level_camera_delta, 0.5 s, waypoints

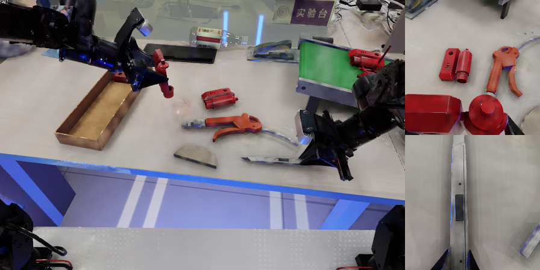R 217 475 367, -57 82 8, 10 -3 99, 15. L -104 329 511, 79 52 31, 37 0 -93, 68. Camera 491, -2 73 69, 100 2 0

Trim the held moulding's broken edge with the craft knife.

R499502495497500501485 L500500499500500500460
